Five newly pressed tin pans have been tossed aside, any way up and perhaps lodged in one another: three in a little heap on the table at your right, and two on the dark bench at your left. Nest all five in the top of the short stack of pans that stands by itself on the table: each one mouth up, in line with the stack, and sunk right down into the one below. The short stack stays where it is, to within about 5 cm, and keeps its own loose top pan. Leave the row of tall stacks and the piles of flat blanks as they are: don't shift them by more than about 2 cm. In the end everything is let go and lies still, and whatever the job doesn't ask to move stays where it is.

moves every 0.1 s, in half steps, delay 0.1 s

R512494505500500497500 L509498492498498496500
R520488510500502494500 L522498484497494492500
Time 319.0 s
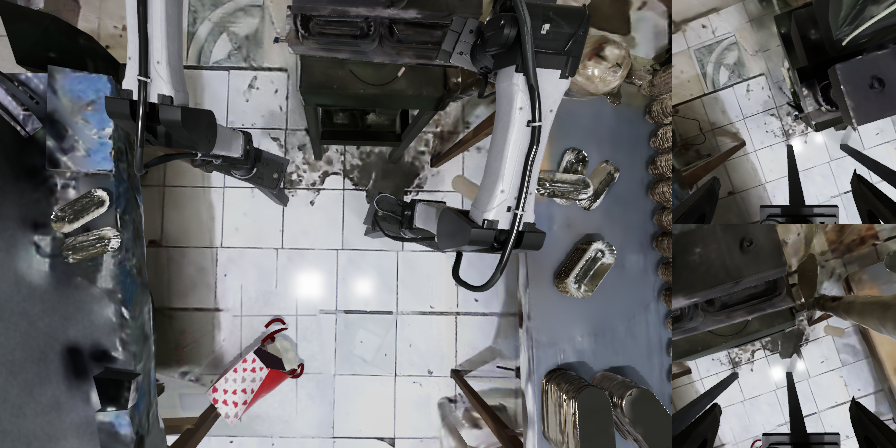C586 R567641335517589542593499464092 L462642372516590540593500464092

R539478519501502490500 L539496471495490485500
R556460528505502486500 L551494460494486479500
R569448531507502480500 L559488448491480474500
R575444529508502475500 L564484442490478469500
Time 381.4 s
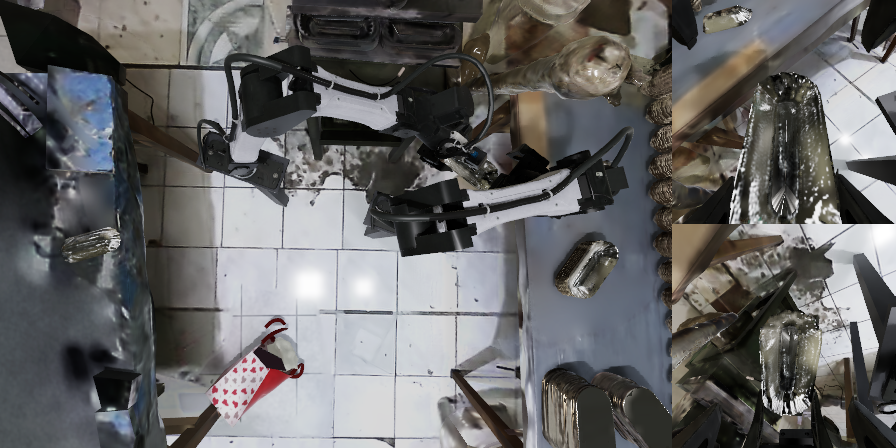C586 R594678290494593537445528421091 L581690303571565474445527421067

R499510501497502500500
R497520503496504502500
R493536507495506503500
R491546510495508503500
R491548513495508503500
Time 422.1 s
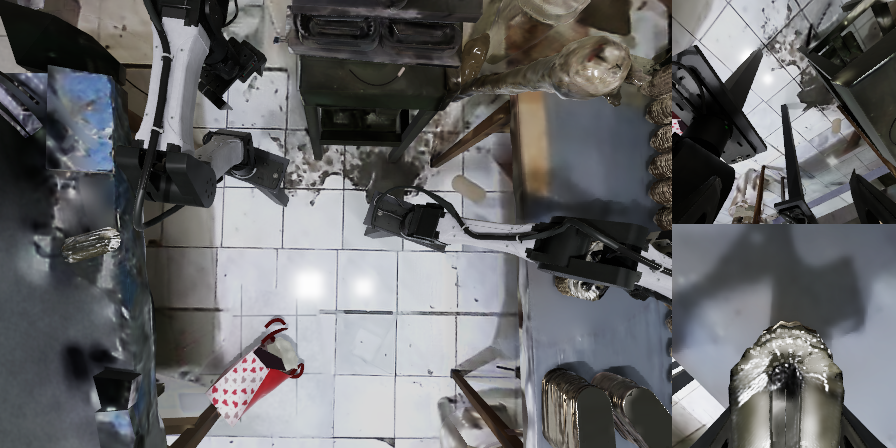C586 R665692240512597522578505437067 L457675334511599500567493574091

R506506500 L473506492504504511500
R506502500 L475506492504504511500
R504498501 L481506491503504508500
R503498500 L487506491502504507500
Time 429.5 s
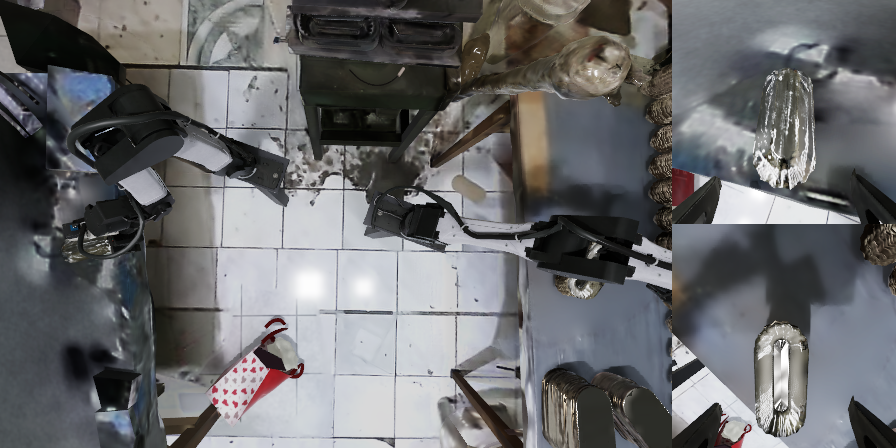C586 R666675240519596519578497438091 L363711257423557473467501594091

L476488484502500507500
L479486487501500508500
L481486488499500507500
L482488490
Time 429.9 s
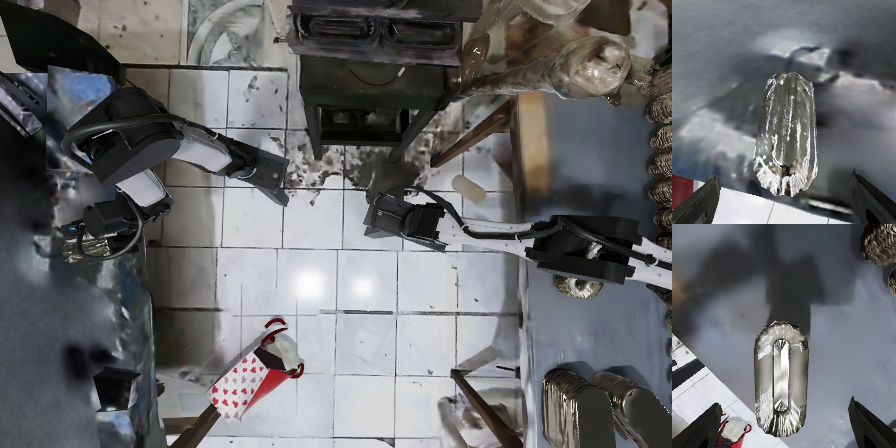C586 R666675240519596519578497438091 L362711257422556472467501594091

L482488490
L487490491
L491492495
L497498497
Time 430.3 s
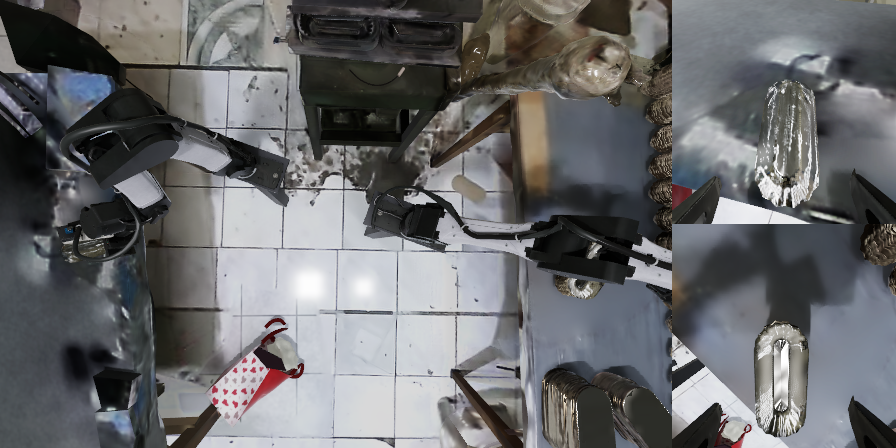C586 R666675240519596519578497438091 L360710256421555472467501594091

hold
hold
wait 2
L493506499500504500500
L487514499500508500500
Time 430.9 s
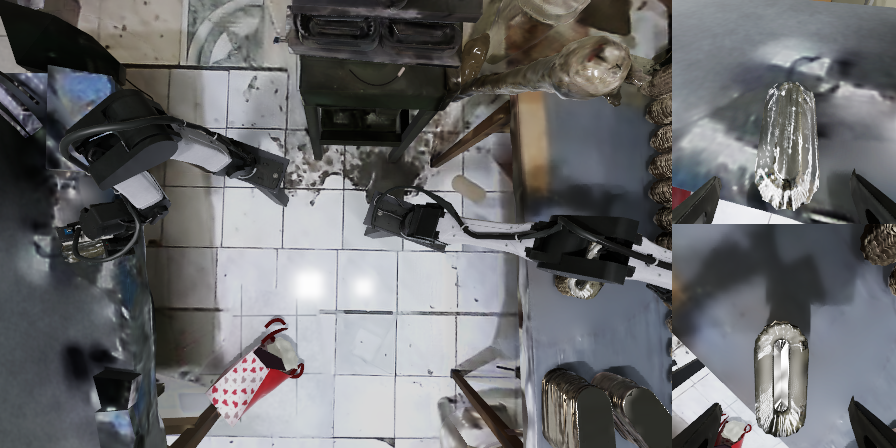C586 R666675240519596519578497438091 L360710255421555473467500595091

L482526500500510497500
L479536503500510497500
L479540503497510497500
L480542504497508497500
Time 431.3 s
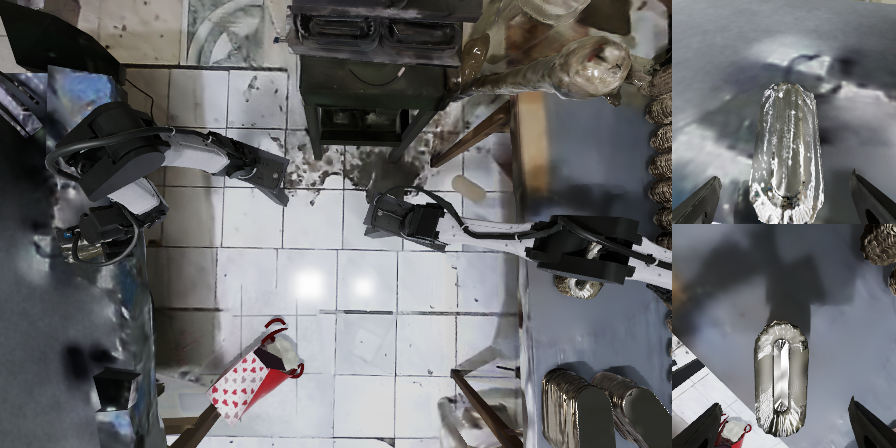C586 R666675240519596519578497438091 L356715254420555476470499595091

L485536505497506497500
L488532505497504497500
L490526505
L489524506
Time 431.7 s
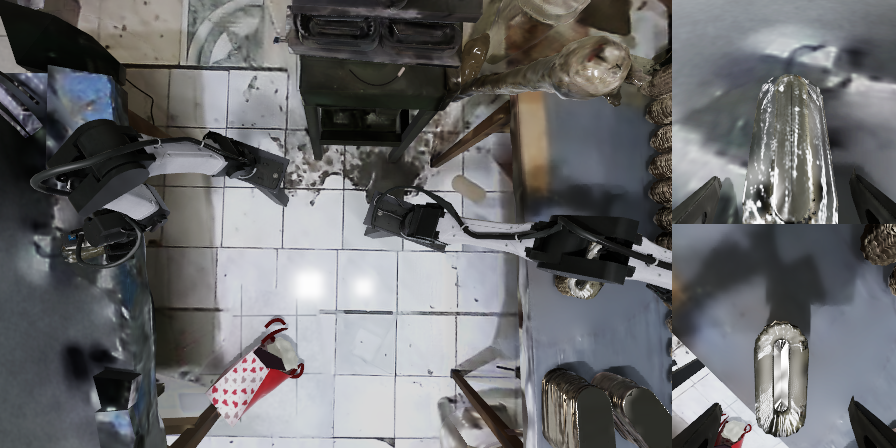C586 R666675240519596519578497438091 L353719253419553475470499596091

L495524509500504494500
L501528511501504493500
L505528512502504494500
L508528512504504493500
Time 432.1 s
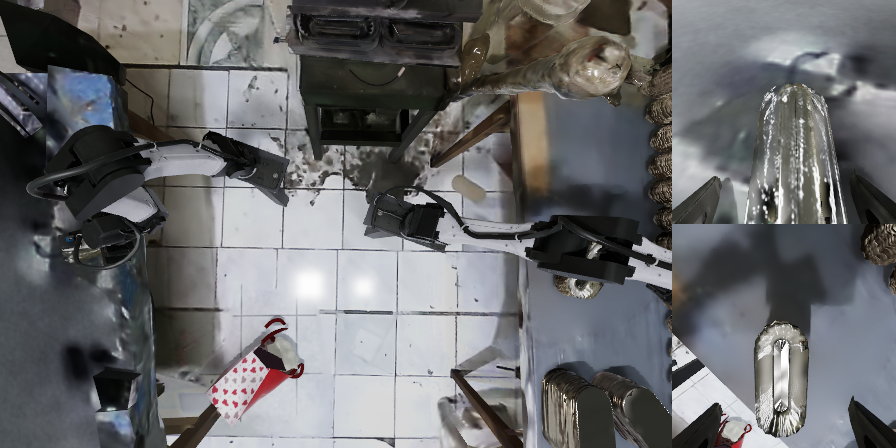C586 R666675240519596519578497438091 L352720251418551475471501596091

L511528515504504493460
L511528518505504491460
L513530519505504491460
L513528519505504491460
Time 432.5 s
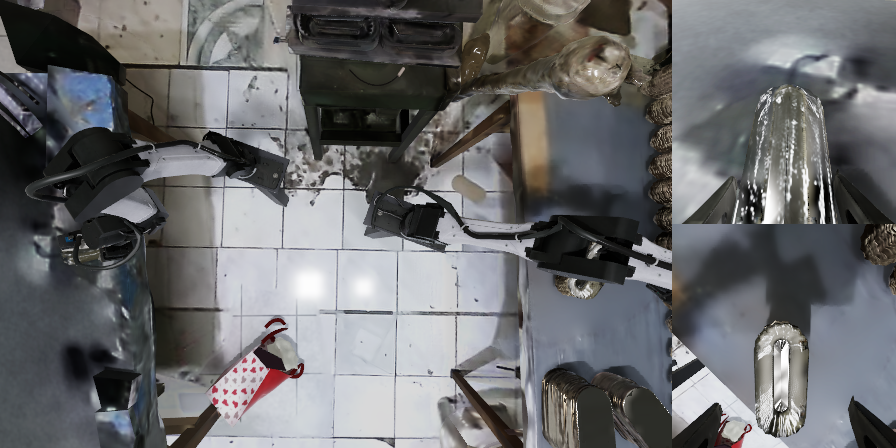C586 R666675240519596519578497438091 L351720251418551475471501596068

L513528519505504491460
L513528519505504491460
L512514516505504491490
L514498515505502491490
L511472515505502494490
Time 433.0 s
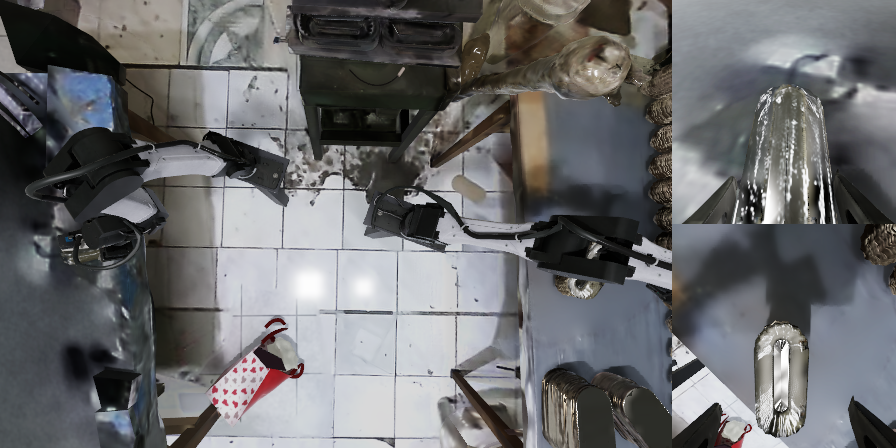C586 R666675240519596519578497438091 L352719252419553476472500596068

L509448514
L506440508
L500436503496500504490
L496446499493500507490
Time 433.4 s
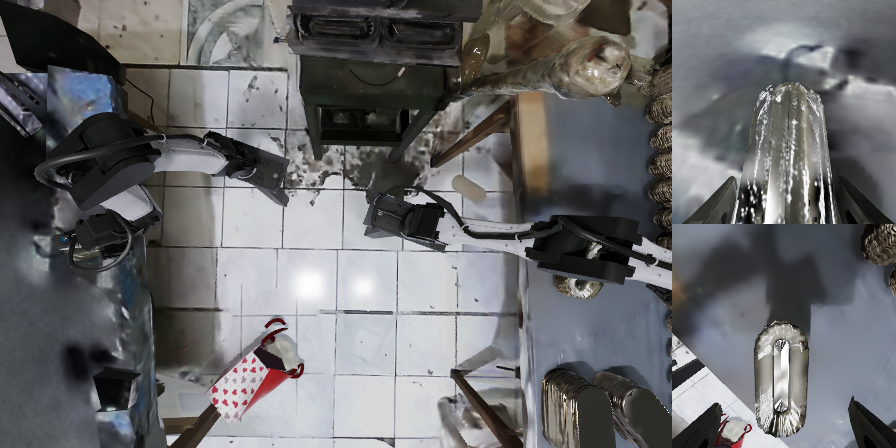C586 R666675240519596519578497438091 L354716254422558479472498596068

L493454496493500507490
L493464496493500507490
L493464496493500507490
L491462495492500509490
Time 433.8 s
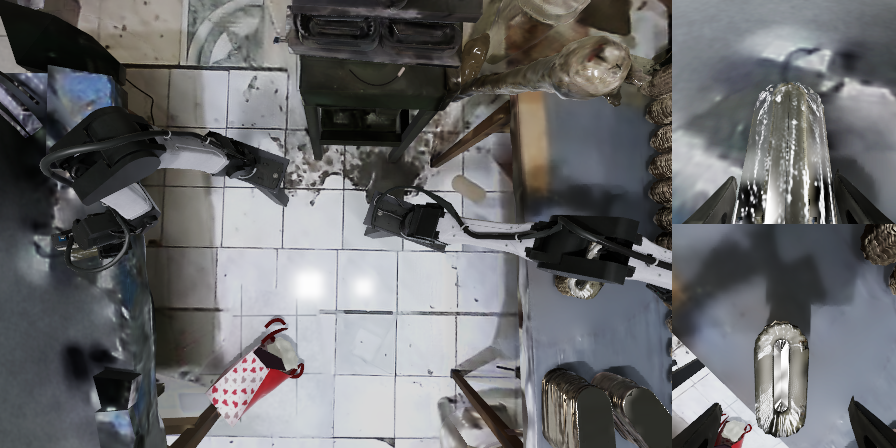C586 R666675240519596519578497438091 L354716254422559479472497596068

L491462495492500509490
L493470496493500507490
L496484499
L497494500
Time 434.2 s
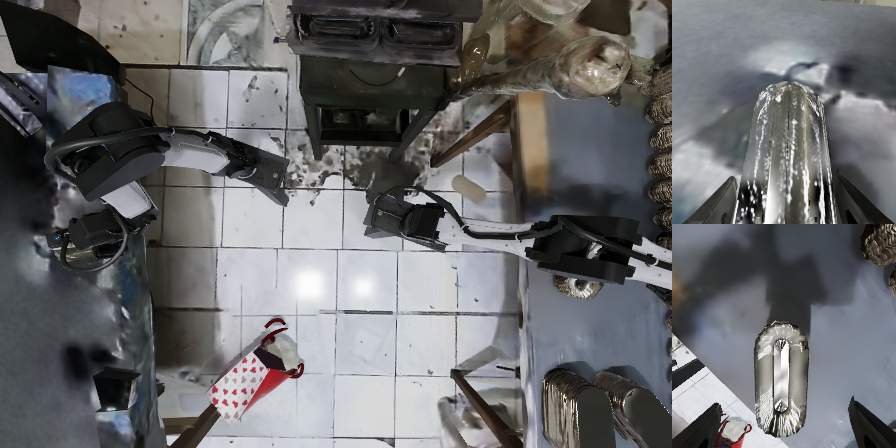C586 R666675240519596519578497438091 L353711253420555477472499596068

hold
hold
hold
hold
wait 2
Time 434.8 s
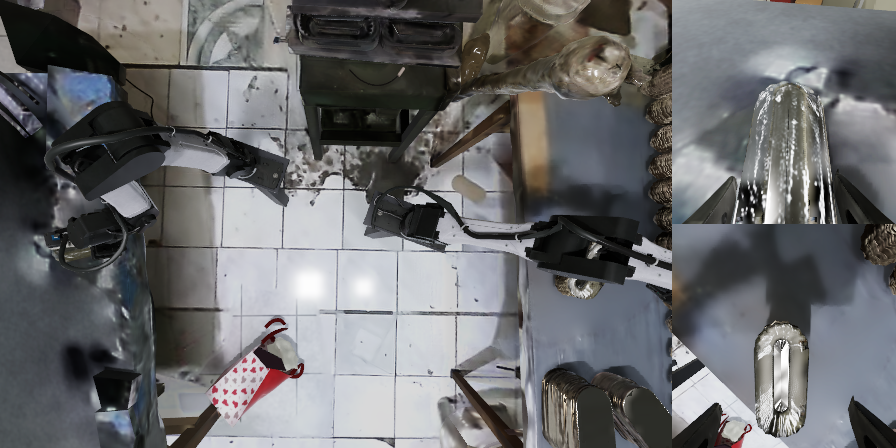C586 R666675240519596519578497438091 L353711253420555477472499596068

R491502508503504505500 L509496511504504501490
R480504514506510508500 L516490522507510501490
R462506525512520516500 L525480541514516502490
R448500534517528520500 L530476556520522504490
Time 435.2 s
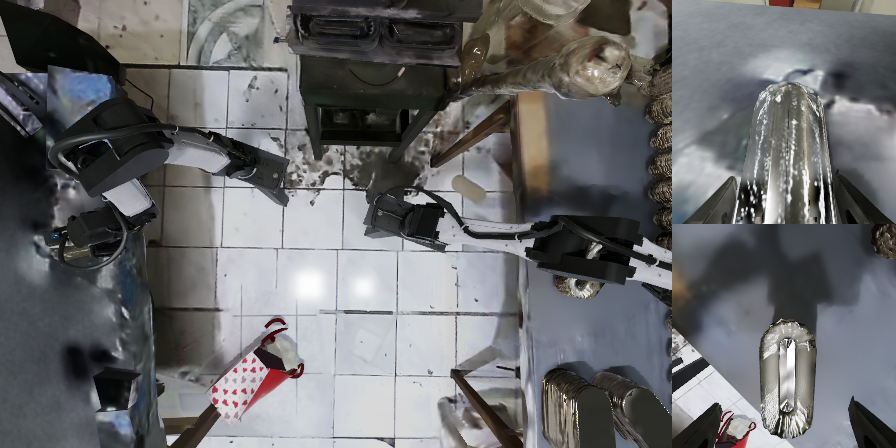C586 R663679241512597522577504436091 L354708256419555480475497597068

R440484543518534519500 L534470567523526507490
R437472551519538517500 L537466570525528508490
R433466555519540517500 L539466574527528508490
R434468556521542519500 L537464578526528510490
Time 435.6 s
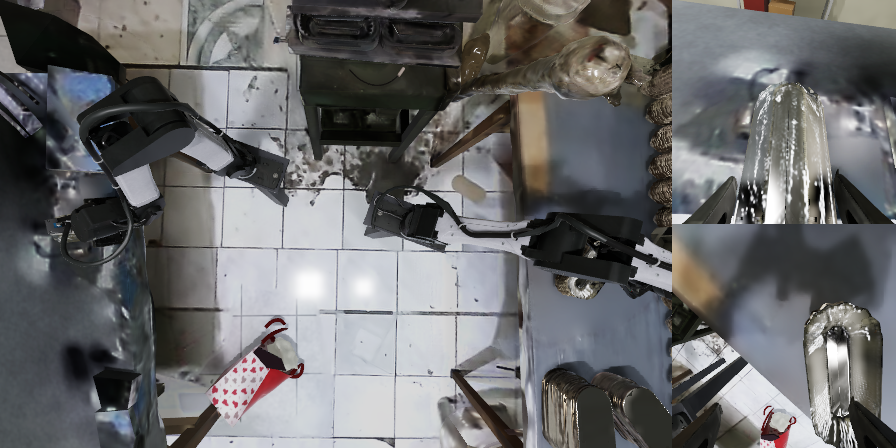C586 R652681247501595530563523425091 L359701266415553495487487598068

R434474559521542521500 L537464578526526510490
R437476559521542521500 L539466580529526510490
R436478561520542523500 L539468580529524510490
R437478559520542523500 L538468581530524508490
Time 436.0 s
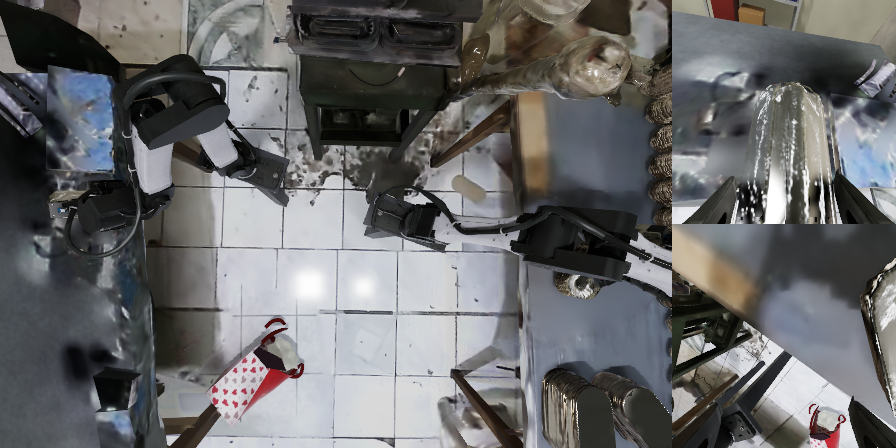C586 R638682256491590542538542418091 L366693279412546513501476597068

R437478559521540524500 L539470583532524507490
R437478559521540524500 L539468583532524507490
R437480559520540526500 L541470584533526508490
R436478558520540526500 L541470587534528506490
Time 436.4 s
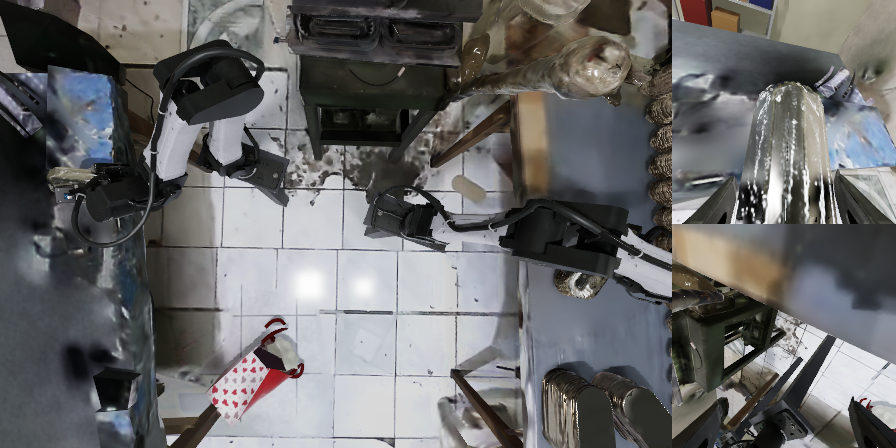C586 R628683263485584552517554418091 L371687288411540524511468594068

R436480558520540526500 L541470590537530503490
R437480556520540529500 L544468589536530502490
R440482556520540529500 L544464587537532503490
R443482556520540529500 L545464582538532502490
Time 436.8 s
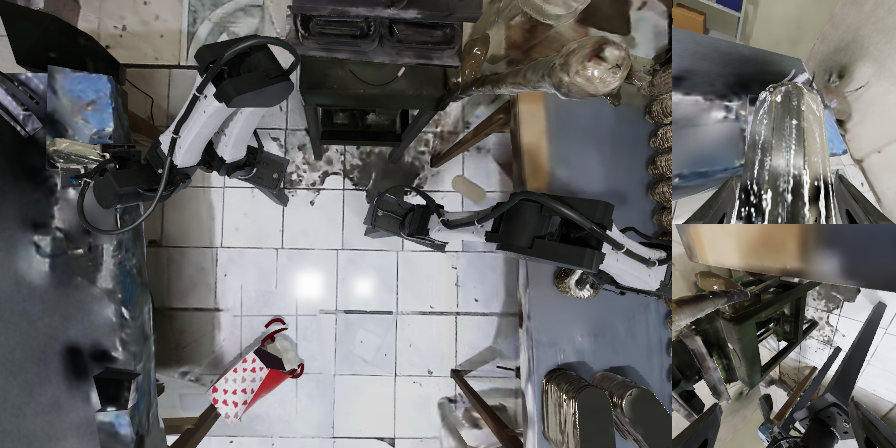C586 R615683272480573565487564424091 L378679302414530542526456586068

R445482556517540529500 L546462581540534498490
R450484557517540529500 L547458579541536496490
R452486557517538529500 L546452578538540496490
R457488558519538530500 L546446575538542496490
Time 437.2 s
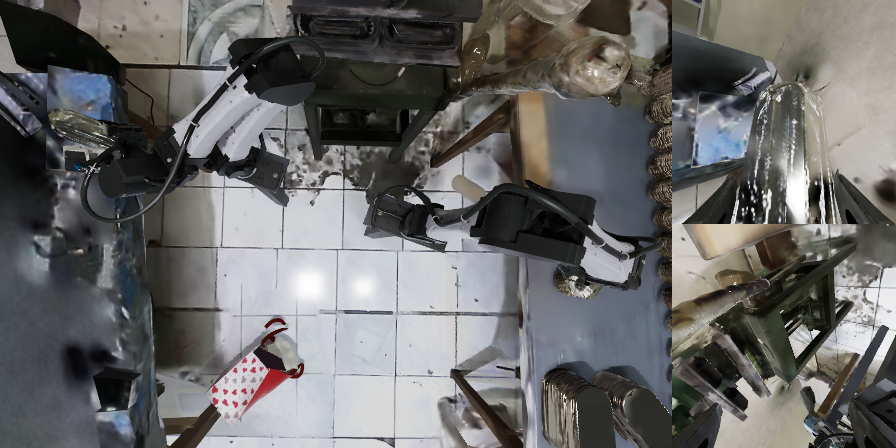C586 R605683279480564574464565433091 L384673312421523557537444574068

R458490559518538532500 L544438574534544498490
R458492559518538532500 L544428571531544498490
R462492558515534529500 L547428571527546497490
R468494554514532526500 L550432571525546496490
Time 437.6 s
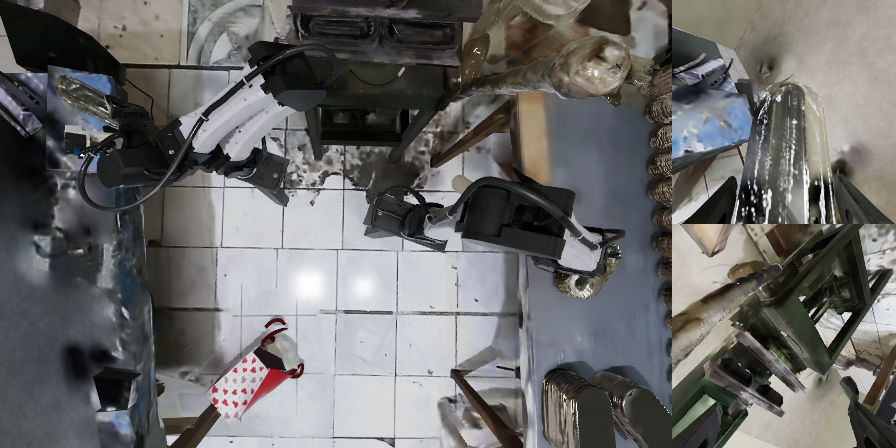C586 R595684289482553583440561448091 L391665324437514577551433554068

R479496551511524518500 L553436570522548496490
R486500546508518512500 L557440569519548493490
R494498537506512505500 L559444566518548492490
R498494530504510504500 L560446561515546495490
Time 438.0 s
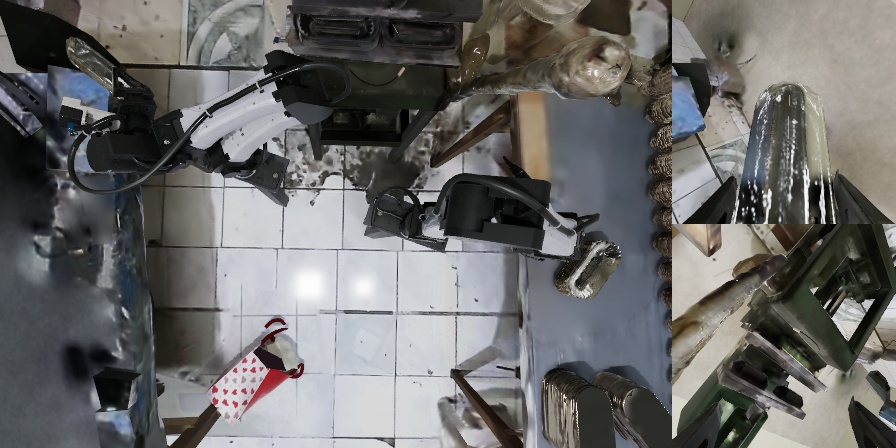C586 R592686295485550585433558454091 L399659334455510589559428537068

R501492520503508500500 L565450560512546492490
R502490513 L569454558512546489490
R502490507 L570456554508546494490
R503492505 L573458551508546491490
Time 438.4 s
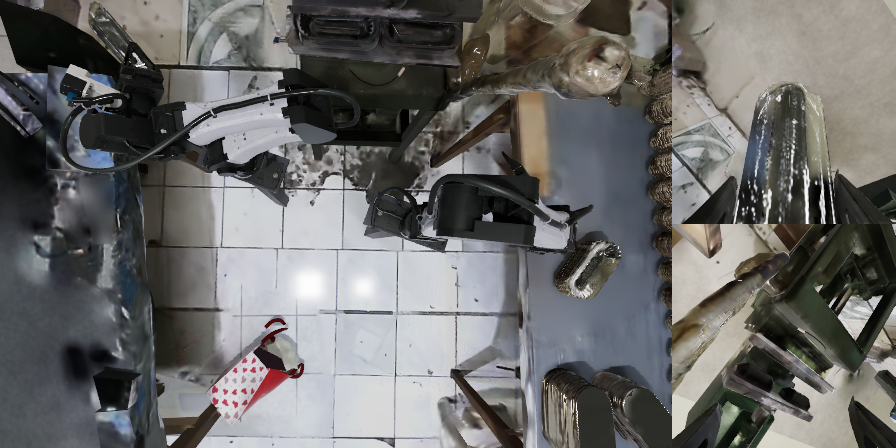C586 R592685297486549586430557456091 L410654345479507597562424519068

R502494504 L574460544505544494490
R502494504 L576462541504544493490
R502494504 L580466536502544494490
R500496503 L581468532503544497490
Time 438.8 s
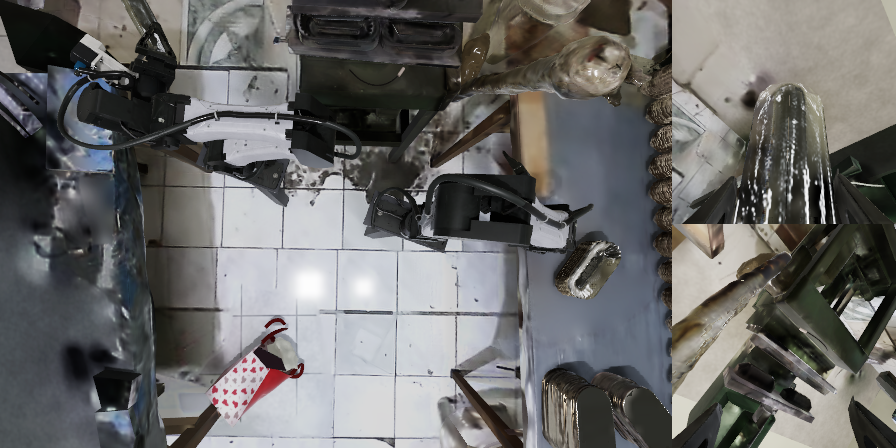C586 R592685297487549586431558457091 L423651352504507600561421504067

L582470525501542496490
L576472519501538496490
L553476512501528496490
L544478507500522494490
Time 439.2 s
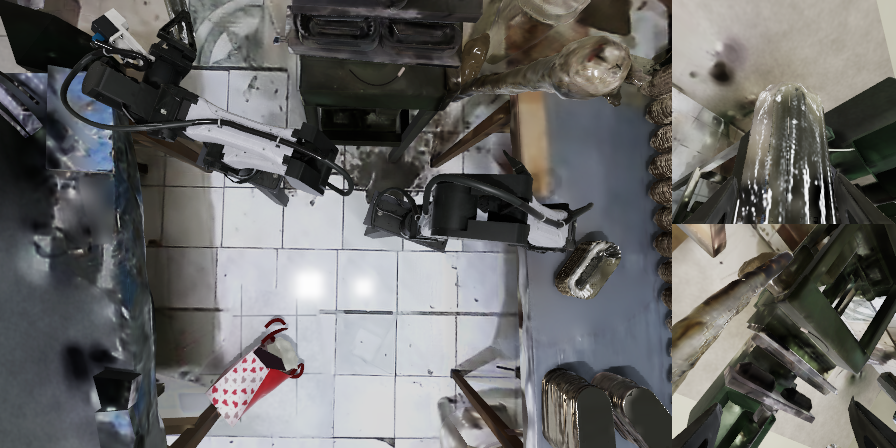C586 R592684297487549586431558457091 L436649356526507596560421490067

L539480505497520495490
L539480505498518496490
L520482504501512501490
L516486503500510497490
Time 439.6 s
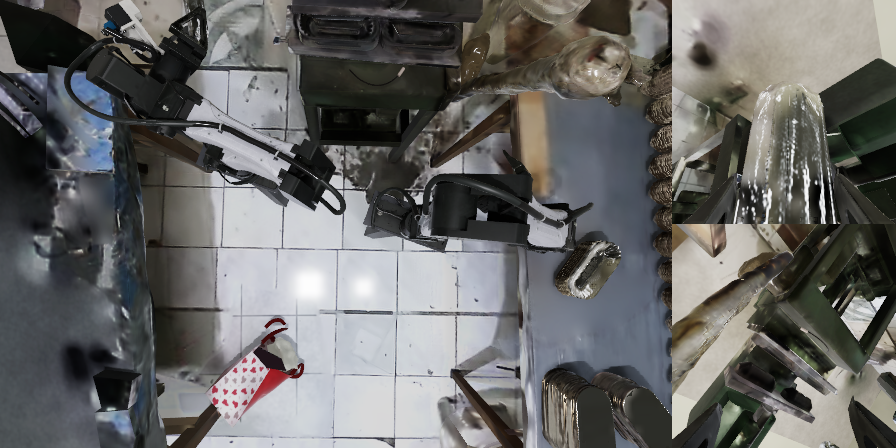C586 R592684297487549586431558457091 L443647357536508593559421484067

L516492503497510492490
L517490502497510495490
L517490502497510495490
L511488502498508496490
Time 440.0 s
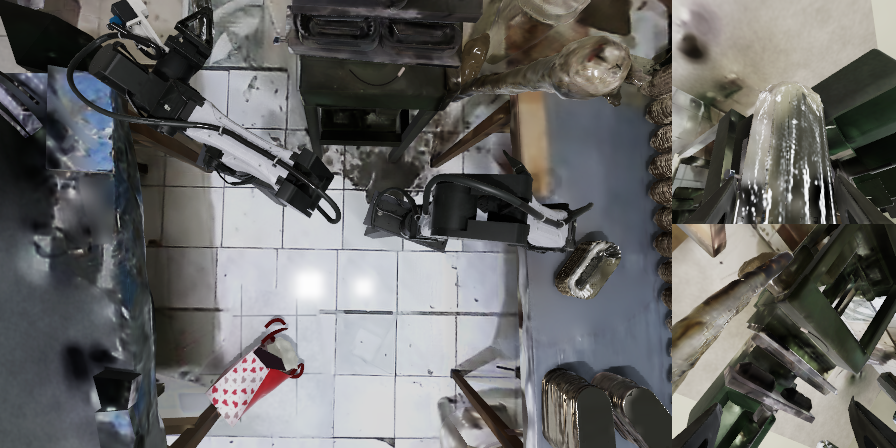C586 R592684297487549586431558457091 L446648357540508591556419483067

L511486502500508497490
L513484501500508497490
L510484501500506497490
L504484501
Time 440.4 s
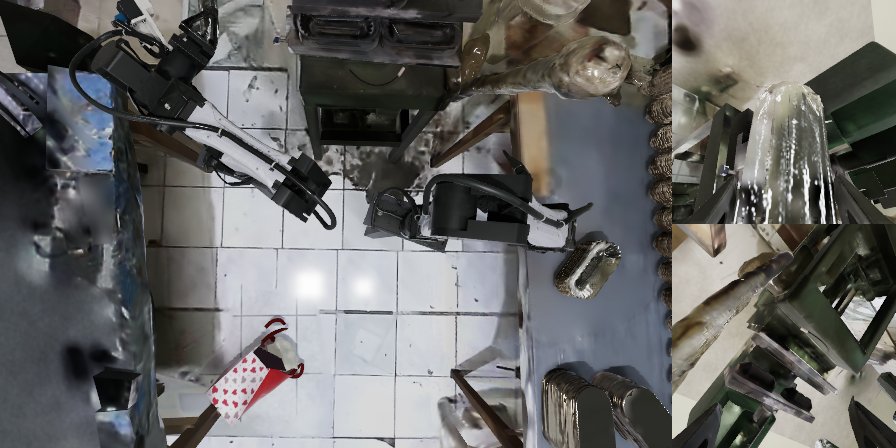C586 R592684297487549586431558457091 L448648357544509589555419481067

L501484501
L500486500
L500486500
L500486500
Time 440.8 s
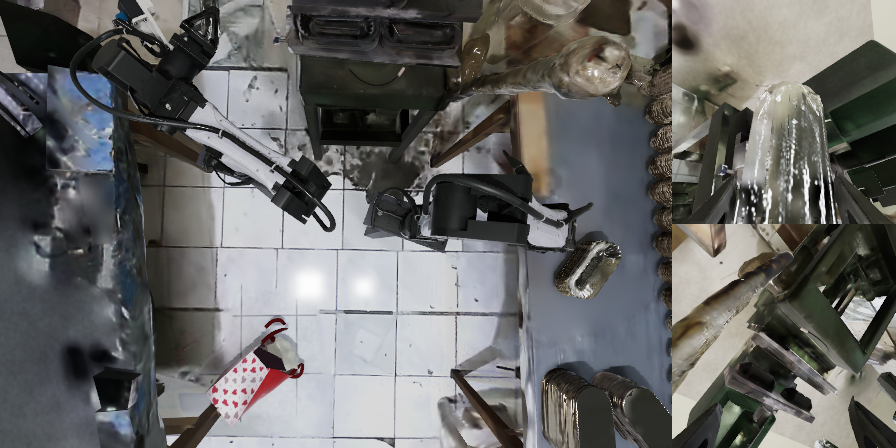C586 R592684297487549586431558457091 L448647357544509589555419481067

L499490501
L499494501
hold
L514496499498510496490
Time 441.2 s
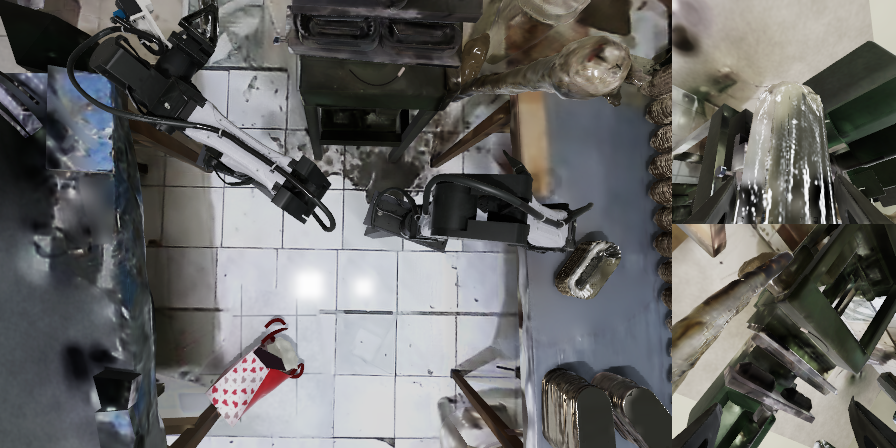C586 R592684297487549586431558457091 L448646357544508589555419481067

L528496498497516497490
L551494497497526500490
L565492493500532503490
L573494487496536502490
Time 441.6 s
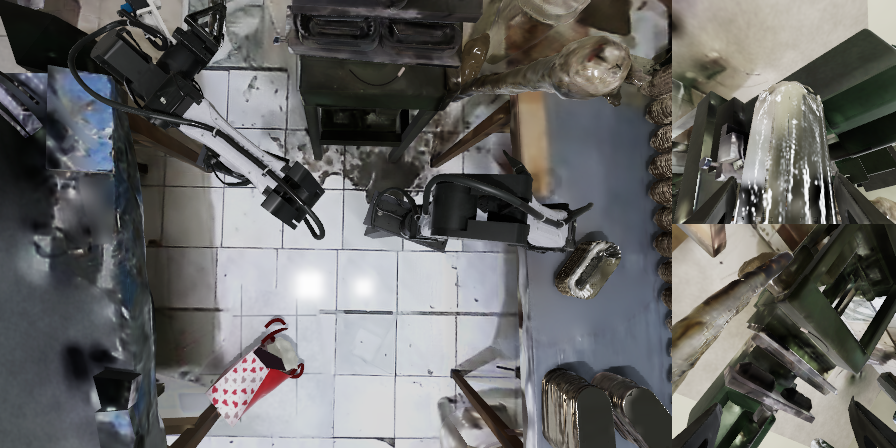C586 R592684297487549586431558457091 L456645356557509582549416475067

L576494484493536499490
L577494480492536501490
L575496478489536501490
L574494474486536501490
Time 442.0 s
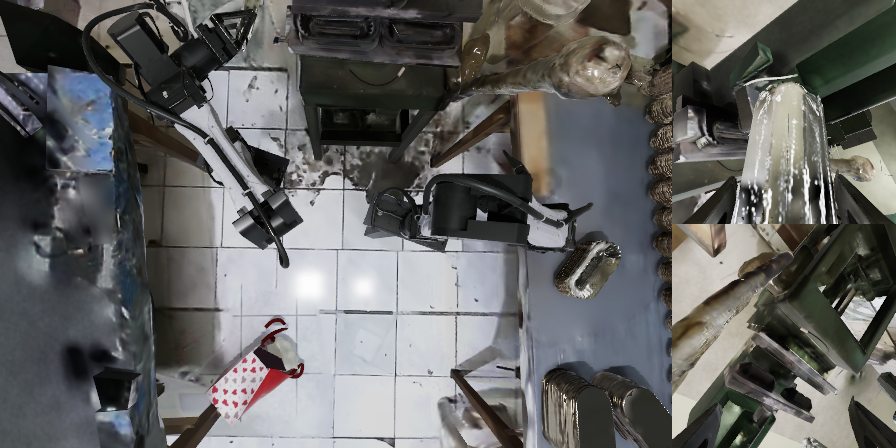C586 R592684297487549586431558457091 L470643352576511564540414468067

L571496472483536501490
L569498470480534501490
L568500469477534501490
L568498469476534503490
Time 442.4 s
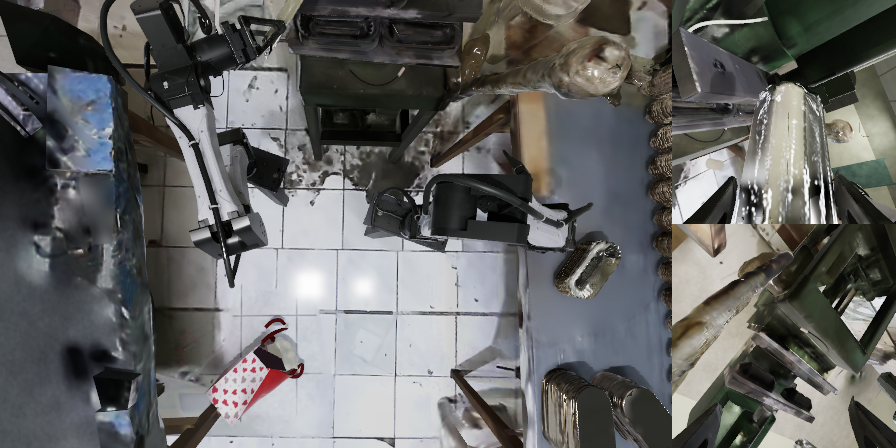C586 R592684297487549586431558457091 L484642345590516541531411466067

L565496472475532504490
L566498473472530505490
L568496475472530507490
L571498477468526509490
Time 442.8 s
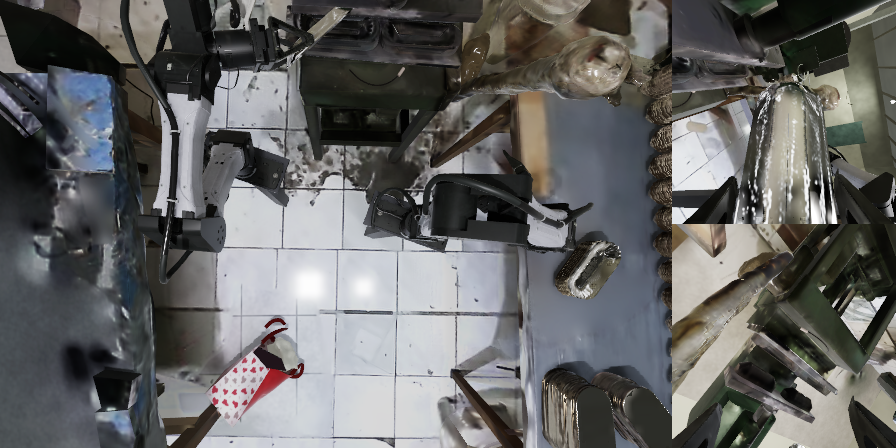C586 R592684297487549586431558457091 L497640338597521514525407472067

L573500481468524512490
L573504484467518513490
L574504486468516515490
L576508487470512516490
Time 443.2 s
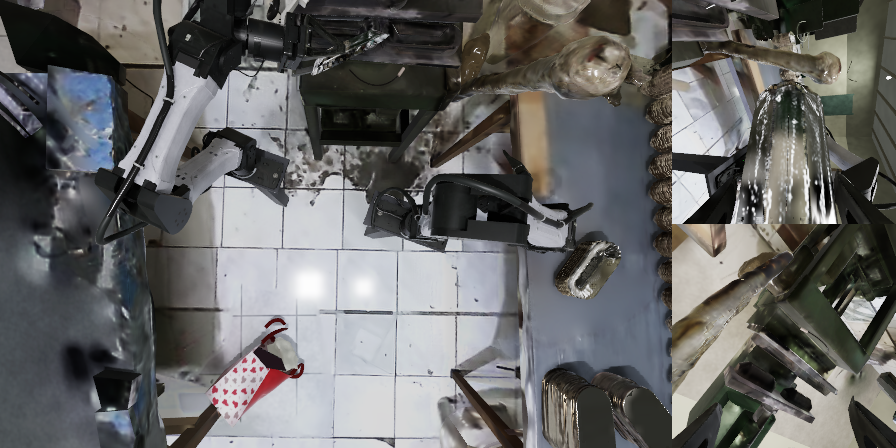C586 R592684297487549586431558457091 L510640333596528491526405483067

L576508490473510516490
L577512491474506517490
L577514491474504517490
L576516490475502516490
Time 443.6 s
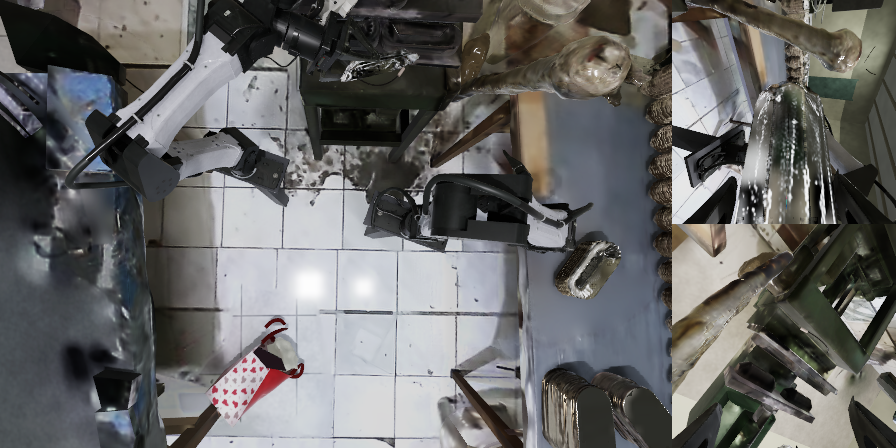C586 R592684297487549586431558457091 L524642329591534476534406496067

L577518491477500517490
L576524490477498517490
L576526490478496518490
L574528488478496518490
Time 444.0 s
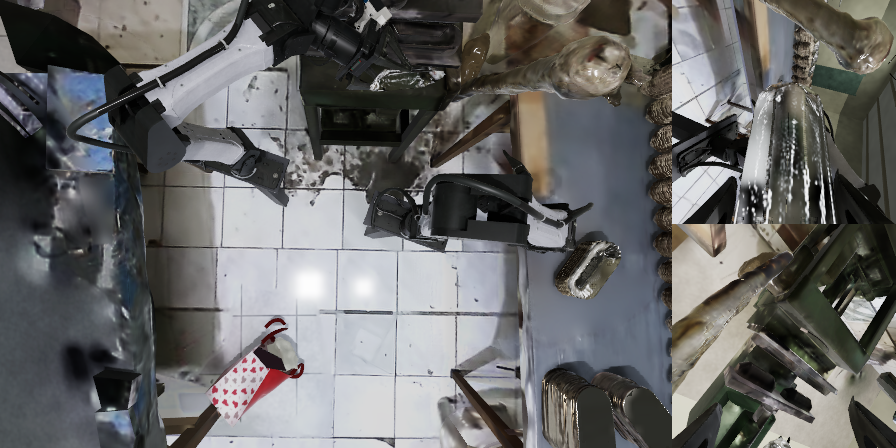C586 R592684297487549586431558457091 L537646326586538467542410505067

L574530488480494517490
L573534490480494517490
L572538489481492518490
L570540487483492517490
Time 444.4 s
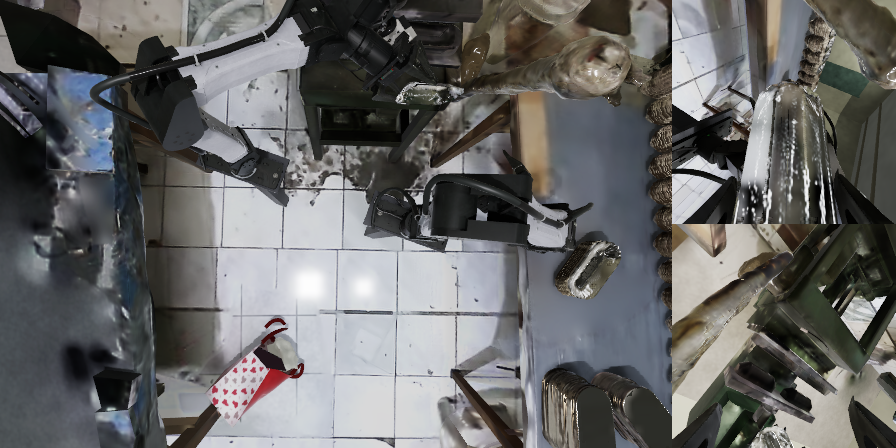C586 R592684297487549586431558457091 L550652322582542461551415515067

L570540484483492517490
L567544485483490517490
L567546485484490518490
L566550483484490518490
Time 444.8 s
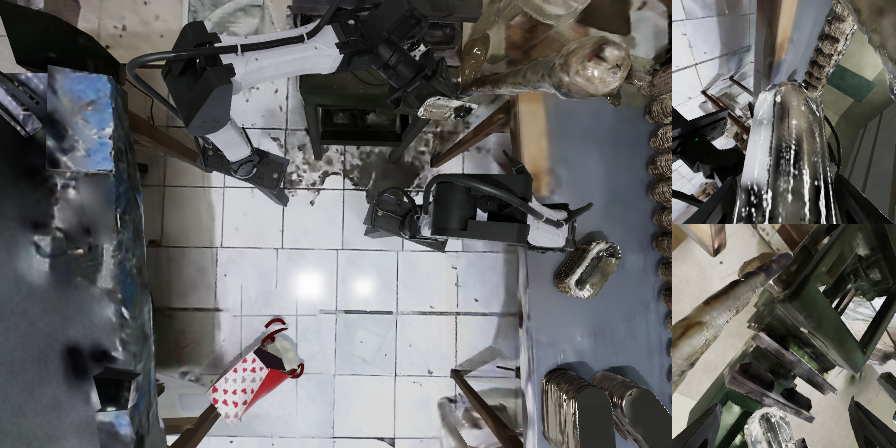C586 R592684297487549586431558457091 L561660318578546458558422523067

L566552483485488516490
L563556483485488516490
L560558484485488516490
L557560484485488516490
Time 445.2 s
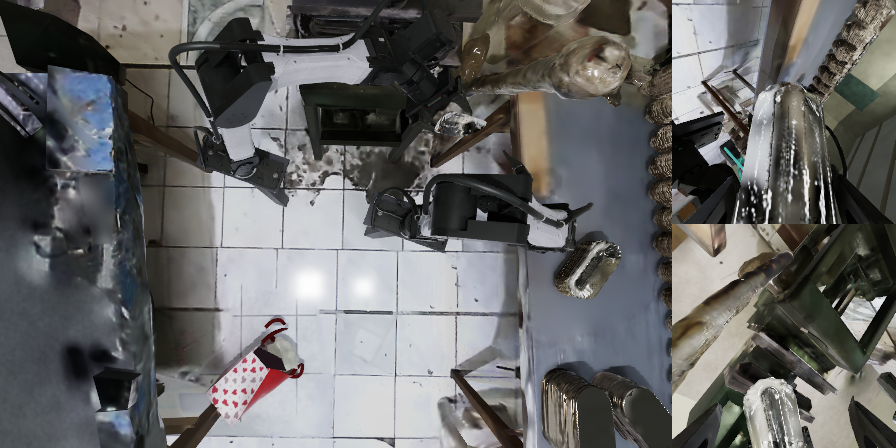C586 R592684297487549586431558457091 L572669314575549456564429530067

L551556484487488515490
L538542491491488510490
L531534495492488509490
L528530495495490509490
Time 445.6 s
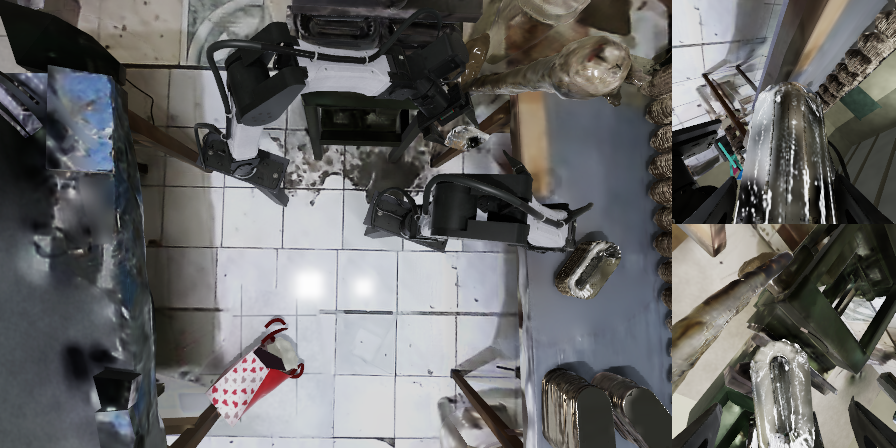C586 R592684297487549586431558457091 L578677310573551455567436537067

L528530495496492507490
L520524496498492506490
L517520499499492504490
L516518500497494503490
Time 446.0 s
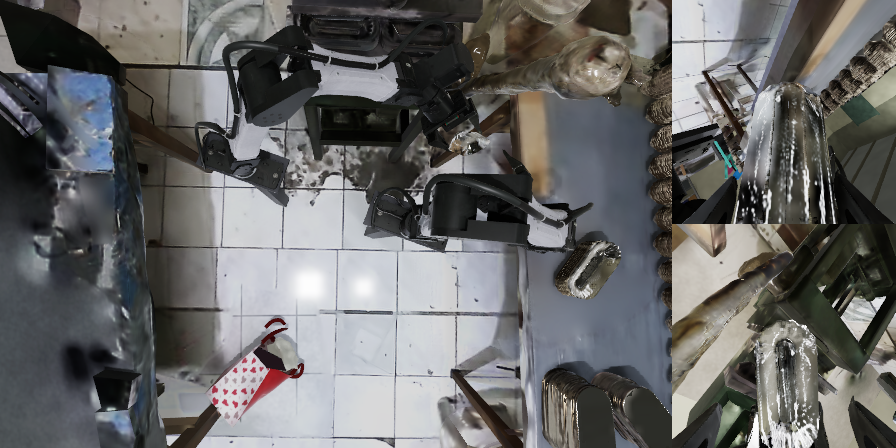C586 R592684297487549586431558457091 L581681309572552455569439540067

L516520500499494504490
L514522499499494504490
L513516498
L514514499
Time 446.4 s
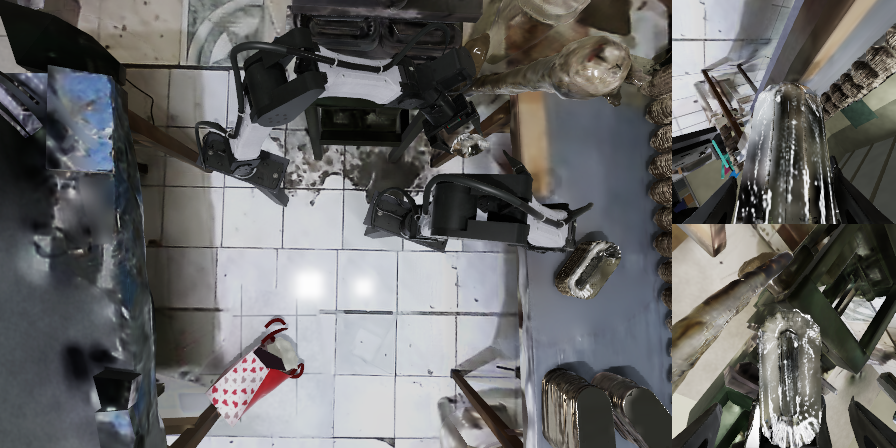C586 R592684297487549586431558457091 L583683308572552455569441542067

L514516499500494503490
L513514501
L509512502
L507508504
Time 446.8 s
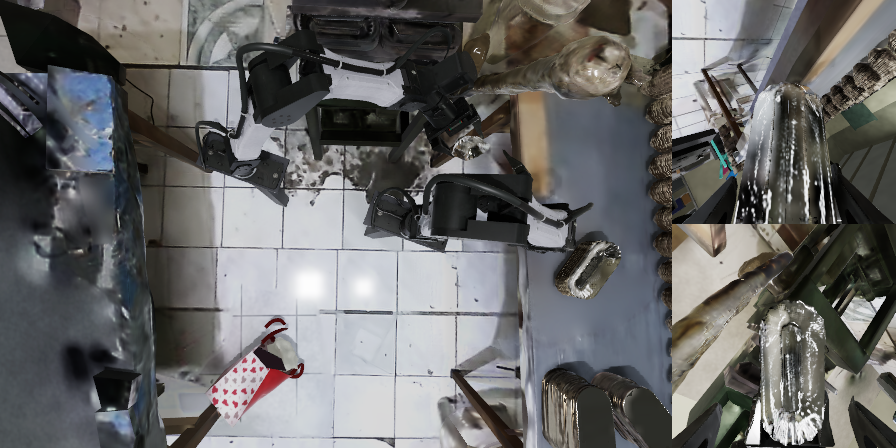C586 R592684297487549586431558457091 L583685307572553455570443543067

L506504505
L506504505
L506506505
L504506504
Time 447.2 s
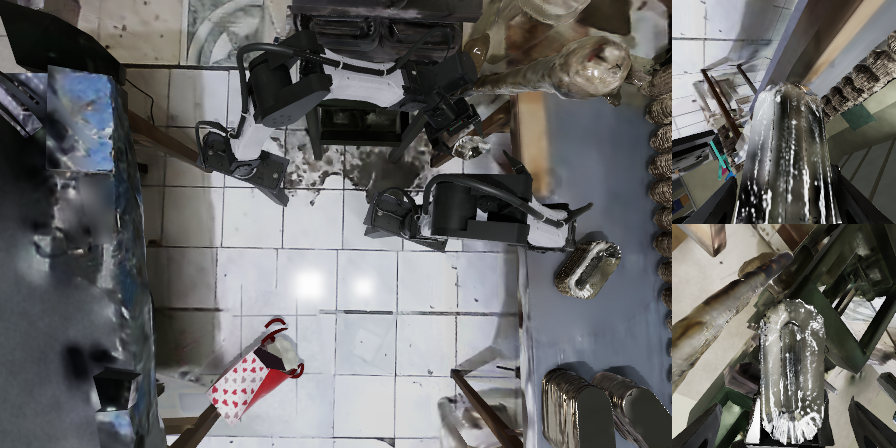C586 R592684297487549586431558457091 L584685308572553456569442543067

L501504501
hold
hold
hold
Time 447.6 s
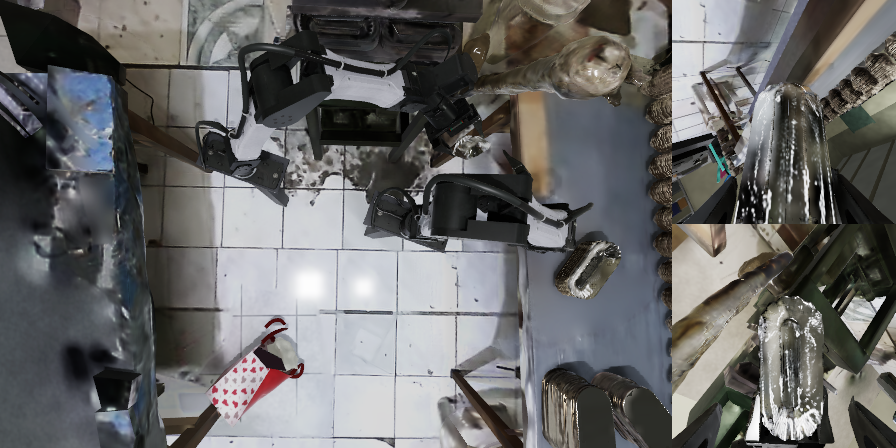C586 R592684297487549586431558457091 L584685308573553457569442544067

hold
R498512506503502500500
R492522512506504500500
R486530528507506504500
R487528539509508505500
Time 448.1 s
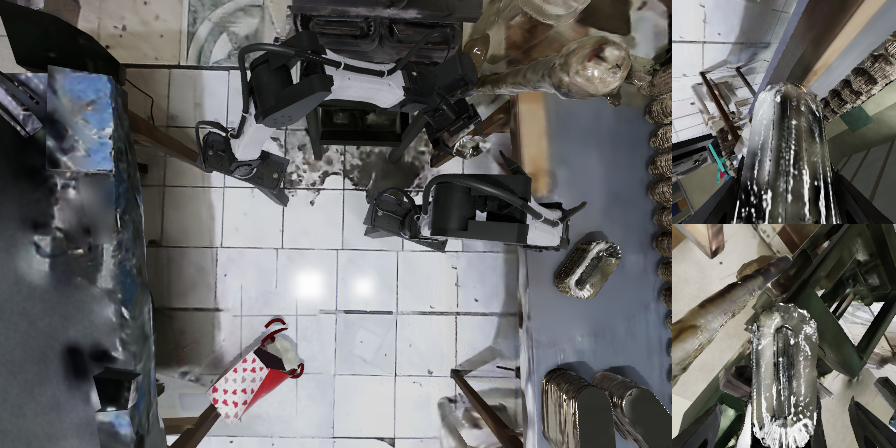C586 R591689299489549586435562456091 L584685308573553457569442544067

R489514533509510511500
R491504532508512518500
R496504531507510517500
R496502529505508515500
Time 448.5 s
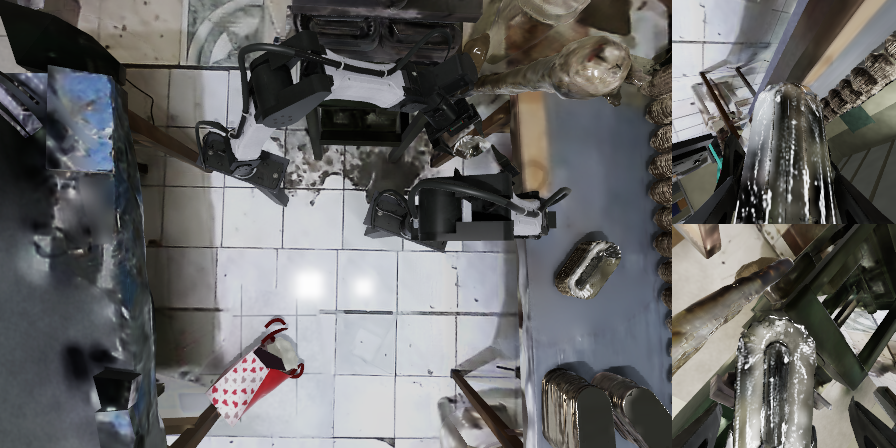C586 R590693304491548587437565458091 L584685308573553457569442544067

R493500523505510518500
R496500520504508517500
R494500519504508517500
R497498513504506514500
